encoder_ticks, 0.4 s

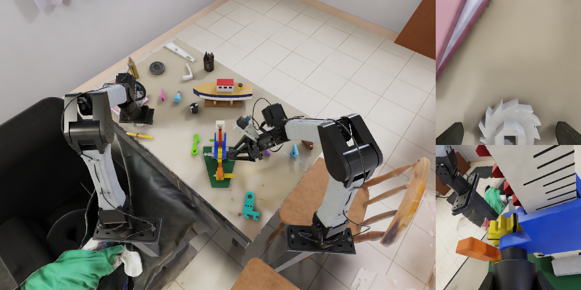R joints 24 106 56 -21 -64 -39, 251 -30 91, -24 88 -41, 89 3 -46, 36. L joints 7 118 79 -36 2 9, 432 355 15, 26 -1 -97, -4 -100 0, 84. Camera -189 0 857, 53 3 -85, 5 -100 -1
2325,3249,2686,1806,1317,1609,36,2126,3391,2950,1633,2074,2145,84

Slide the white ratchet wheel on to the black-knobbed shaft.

2325,3249,2686,1806,1317,1609,0,2124,3391,2951,1632,2070,2143,21
